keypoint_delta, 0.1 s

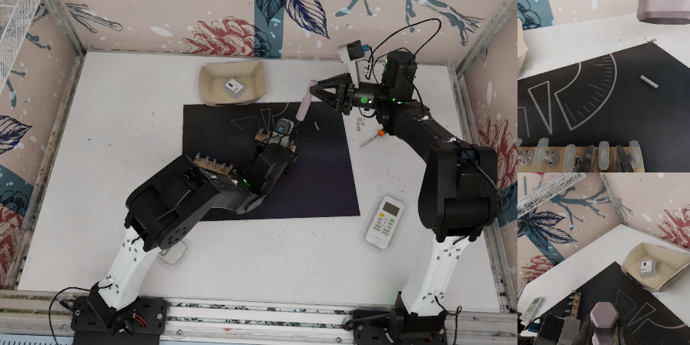R 145 702 536, -95 15 27, 30 47 83, 19. L 82 862 478, 36 43 83, 92 -1 -39, 17. Camera 891, 2 91 42, 100 -2 0

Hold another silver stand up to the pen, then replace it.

R500500500504506511496494489 L497486493506498498498498502
